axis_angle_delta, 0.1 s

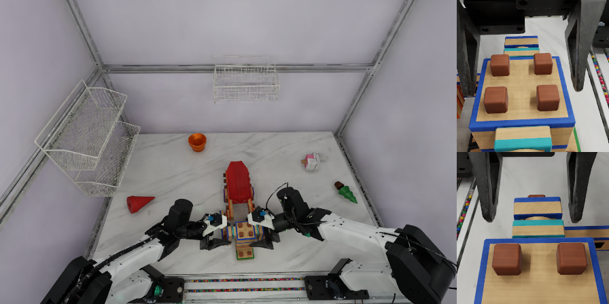R 158 -24 111, -6 85 -52, 100 7 -1, 88. L 150 57 120, 4 -93 -36, -100 -4 0, 55. Camera -127 62 878, 65 -1 -76, -2 -100 0

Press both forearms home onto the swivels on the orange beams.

right position: 0.2 0.1 0.9; rotation: 0.92 -0.33 0.20 1.4; gripper: 8.8
left position: 0.3 0.6 -0.7; rotation: 0.63 0.42 0.65 2.3; gripper: 5.5
